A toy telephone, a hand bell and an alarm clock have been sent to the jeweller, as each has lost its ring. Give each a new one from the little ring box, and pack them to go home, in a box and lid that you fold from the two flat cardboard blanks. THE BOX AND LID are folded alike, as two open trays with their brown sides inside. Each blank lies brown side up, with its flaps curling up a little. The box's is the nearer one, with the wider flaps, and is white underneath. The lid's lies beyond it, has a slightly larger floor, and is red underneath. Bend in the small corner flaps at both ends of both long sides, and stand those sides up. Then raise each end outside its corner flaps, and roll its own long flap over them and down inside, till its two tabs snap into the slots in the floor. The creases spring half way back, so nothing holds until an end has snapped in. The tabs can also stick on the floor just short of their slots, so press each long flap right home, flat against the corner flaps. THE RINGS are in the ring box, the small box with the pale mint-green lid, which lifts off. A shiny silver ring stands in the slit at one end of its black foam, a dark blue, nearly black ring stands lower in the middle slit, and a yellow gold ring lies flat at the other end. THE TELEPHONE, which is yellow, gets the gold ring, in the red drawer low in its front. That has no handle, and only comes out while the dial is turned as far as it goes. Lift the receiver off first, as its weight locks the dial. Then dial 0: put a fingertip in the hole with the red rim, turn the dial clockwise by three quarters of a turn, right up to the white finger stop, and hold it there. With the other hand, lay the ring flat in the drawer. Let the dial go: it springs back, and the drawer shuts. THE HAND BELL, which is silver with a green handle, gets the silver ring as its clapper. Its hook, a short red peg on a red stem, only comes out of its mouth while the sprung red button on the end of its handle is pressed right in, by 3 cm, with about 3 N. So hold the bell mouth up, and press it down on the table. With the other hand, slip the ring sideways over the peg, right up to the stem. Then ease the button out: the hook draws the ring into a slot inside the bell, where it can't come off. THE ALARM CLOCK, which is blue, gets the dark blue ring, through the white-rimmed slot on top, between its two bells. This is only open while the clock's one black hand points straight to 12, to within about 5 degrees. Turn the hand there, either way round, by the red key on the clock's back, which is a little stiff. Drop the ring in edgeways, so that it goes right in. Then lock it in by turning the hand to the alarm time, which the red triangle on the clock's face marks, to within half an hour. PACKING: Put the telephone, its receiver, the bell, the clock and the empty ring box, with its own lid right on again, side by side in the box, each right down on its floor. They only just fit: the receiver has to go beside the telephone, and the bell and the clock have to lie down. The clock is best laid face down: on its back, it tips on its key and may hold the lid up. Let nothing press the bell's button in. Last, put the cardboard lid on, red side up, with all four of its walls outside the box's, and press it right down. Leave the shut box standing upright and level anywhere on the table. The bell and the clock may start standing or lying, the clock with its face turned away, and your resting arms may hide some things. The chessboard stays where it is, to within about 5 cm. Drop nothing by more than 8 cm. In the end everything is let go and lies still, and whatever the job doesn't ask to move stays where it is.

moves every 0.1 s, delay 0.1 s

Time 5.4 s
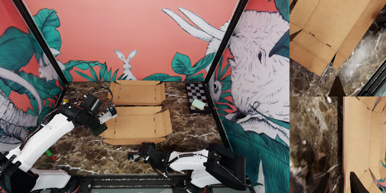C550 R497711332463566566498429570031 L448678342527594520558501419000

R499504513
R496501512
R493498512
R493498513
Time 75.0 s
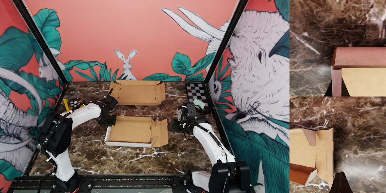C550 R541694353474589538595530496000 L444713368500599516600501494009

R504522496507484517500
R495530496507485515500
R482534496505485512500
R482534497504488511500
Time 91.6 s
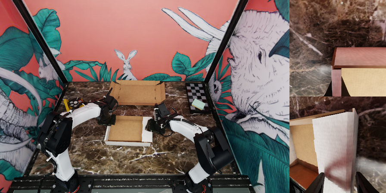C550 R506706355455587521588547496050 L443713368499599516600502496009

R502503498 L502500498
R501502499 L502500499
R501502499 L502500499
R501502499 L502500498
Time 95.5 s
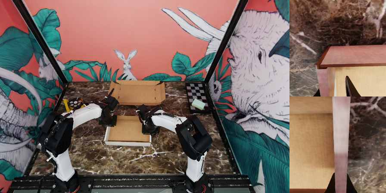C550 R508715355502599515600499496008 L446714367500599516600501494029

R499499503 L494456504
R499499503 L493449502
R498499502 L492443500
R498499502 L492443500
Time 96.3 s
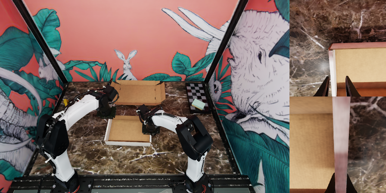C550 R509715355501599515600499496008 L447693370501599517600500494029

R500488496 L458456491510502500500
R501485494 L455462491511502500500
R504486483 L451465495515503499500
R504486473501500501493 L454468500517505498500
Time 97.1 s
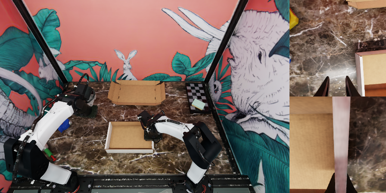C550 R511713344501599514600499499008 L426680366504594533599500490029

R504491466502501501493 L473472503516506499500
R505491464502501500493 L487477504512505500500
R505491470 L496482504508504500500
R504491473 L497485502506502500500
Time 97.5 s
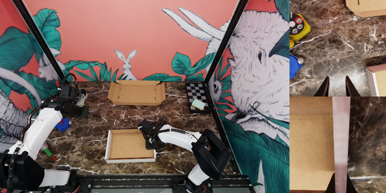C550 R513713331501599514600498503008 L417676366507589545599499485029

R504492477501504501493 L496485501505501500500
R504493478501503500493 L495485500505500500500
R504493481 L495485500505500500500
R503493485501503500493 L494485500505499500500
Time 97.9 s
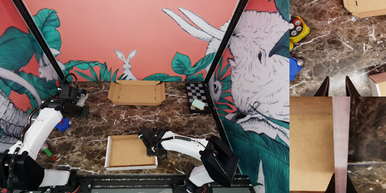C550 R514713324501599514600498504008 L417676367508589545599500483029

R503493491501503500493 L494485500505499500500
R502496495501503500493 L494485500505499500500
R501498496501503500493 L494485500505499500500
R501501495 L494485500505499500500
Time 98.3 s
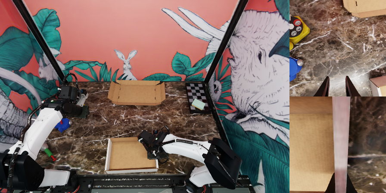C550 R515713320502599514600498503008 L417676367508589546599500483029

R500501495 L495486500504499500500
R501502495 L496489500503499500500
R501501496 L497493501
R501500496 L498494501
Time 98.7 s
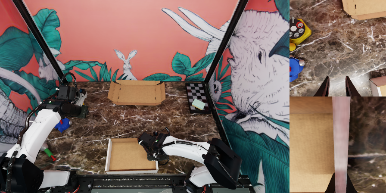C550 R515715319501599515600498502008 L417674366508587548598500483029

R501499496 L498494501
R501500496500501500523 L498494501
R501500496500501500523 L497494501
R501499497500501500517 L498494501
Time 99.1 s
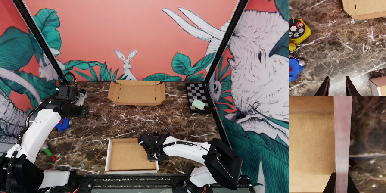C550 R516715318501599515600498503021 L417674366508587548598500483029

R498495500 L498495501
R497495500 L498495501
R497495500 L498495501
R497495500 L498495501
R498495500 L498495501
R498495500 L498495501
R498495500 L498496500
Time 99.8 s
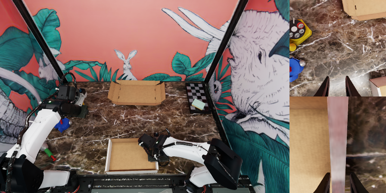C550 R516716318502599515600498503030 L417673367508587549599500483029

R498495500 L499498499
R498495500
R498495500
R498495500
R498495500
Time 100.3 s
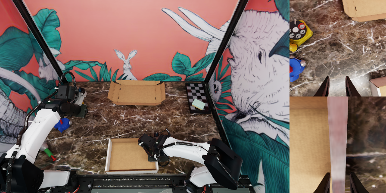C550 R516716318502599515600498502030 L416673367508587549599500483029

R499496500
R499497501
R499497501
R499497501
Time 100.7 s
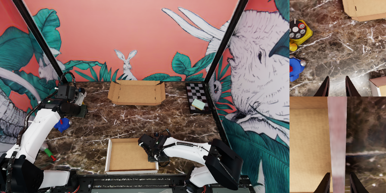C550 R516716317501599515600498502030 L416673367508587549599500483029

R499497501
R499497501
R499497502
R498497502
R498497502
R499498501
hold
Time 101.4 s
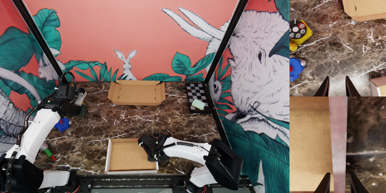C550 R516715317501599515600498502030 L416673367508587549599500483029

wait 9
R500481500
R500462500
R501446500
R505443498
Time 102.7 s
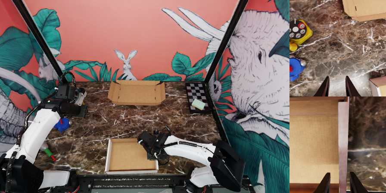C550 R514707319499599517600501502030 L416672367508587549599500483029

R519456502497502495500
R530468508496504493500
R539485517496506493540
R541495522496506494540
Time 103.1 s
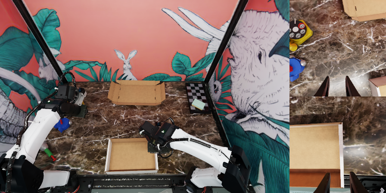C550 R516691322498598518600503497039 L416672367508587549599500483029

R538500525497504496540
R524501518498500498527
R521501520499499499517
R521500523499500500500
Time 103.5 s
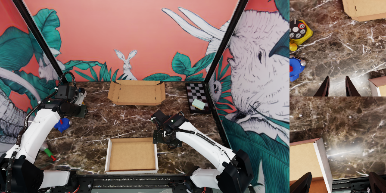C550 R528690330504599516599498486092 L416672367508587549599500483029

R527500530499502501500
R518501524
R516504524499499501500
R517504526499500501500
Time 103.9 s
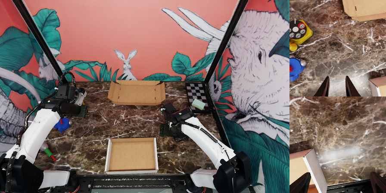C550 R537689337506599516598497480095 L416672367508587549599500483029

R523503534500503502500
R516503528
R515503528500500502500
R518503529500500502500
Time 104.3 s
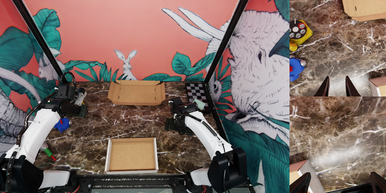C550 R545689345508598515597496474095 L416672367508587549599500483029

R524503535500503503500
R518504528500502502500
R517504528501501503500
R519504530501501503500
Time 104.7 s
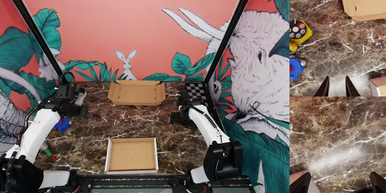C550 R553689353509598515595496468095 L416672367508587549599500483029

R525503536501503503500
R519504529501502502500
R517505528500502502500
R520505529500503502500
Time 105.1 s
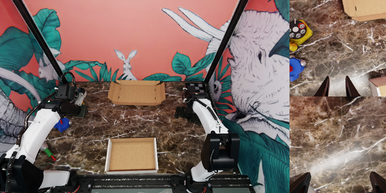C550 R560688361510598515593497463095 L416672367508587549599500483029

R526505535500504503500
R521507525499503502500
R520507524499503503500
R521506526499503503500
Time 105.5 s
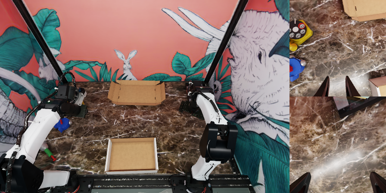C550 R568687370511598516590497457095 L416672367508587549599500483029

R527506533500504503500
R522508524499503502500
R521509522498503503500
R522508524498504503500
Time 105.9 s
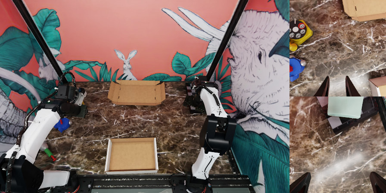C550 R576687379512598517587498451095 L416672367508587549599500483029

R527508532499505503500
R521511522498504503500
R521512519497504503500
R520511519497504503500
